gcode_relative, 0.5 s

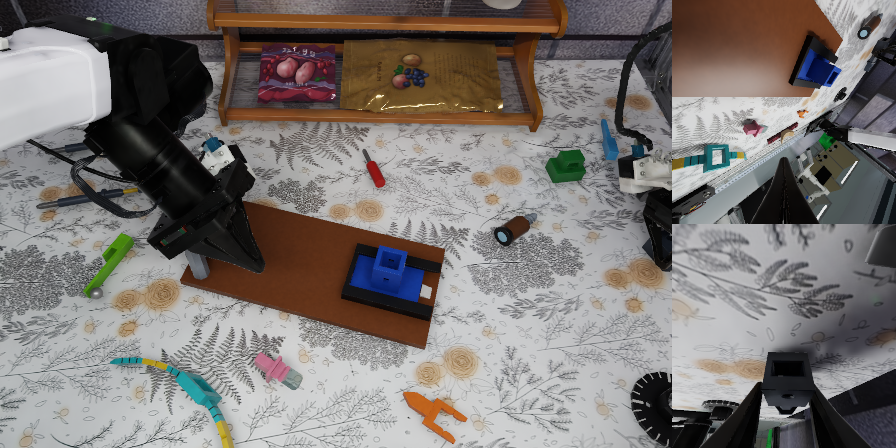R 334 -441 28, -26 -9 -96, 34 -94 -1, 48. L 264 78 127, -31 -59 -74, 13 -80 58, 0. Camera -30 4 590, 59 -2 -81, -2 -100 1

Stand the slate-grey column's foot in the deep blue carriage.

T1 G91 G1 X0.4 Y-0.5 Z0.0 A-0.1 B-0.1 C0.2 S0.0
